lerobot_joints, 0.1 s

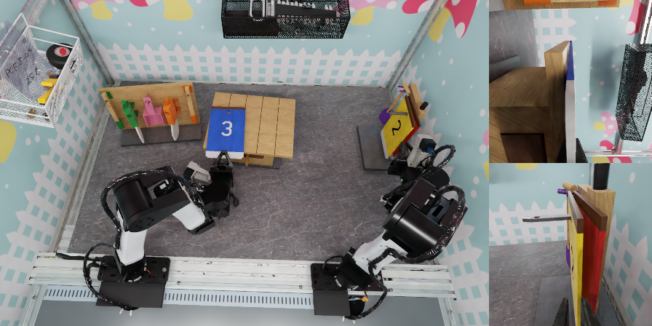R joints -41 92 24 62 -36 -2, 358 -483 161, 99 -9 -10, -9 -100 -2, 11. L joints -57 112 31 81 -57 -90, 326 60 135, 100 0 -1, 1 -1 100, 4. Camera -139 -19 922, 48 2 -87, 4 -100 0
{"right_j1.pos": -41.1, "right_j2.pos": 92.4, "right_j3.pos": 24.2, "right_j4.pos": 61.9, "right_j5.pos": -35.8, "right_j6.pos": -2.1, "right_grip.pos": 12, "left_j1.pos": -57.3, "left_j2.pos": 112.5, "left_j3.pos": 30.8, "left_j4.pos": 81.5, "left_j5.pos": -57.0, "left_j6.pos": -90.0, "left_grip.pos": 5}

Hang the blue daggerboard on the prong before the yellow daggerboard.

{"right_j1.pos": -39.5, "right_j2.pos": 80.2, "right_j3.pos": 25.6, "right_j4.pos": 43.6, "right_j5.pos": -38.3, "right_j6.pos": 5.1, "right_grip.pos": 16, "left_j1.pos": -58.4, "left_j2.pos": 104.1, "left_j3.pos": 30.8, "left_j4.pos": 74.0, "left_j5.pos": -55.3, "left_j6.pos": -90.2, "left_grip.pos": 0}
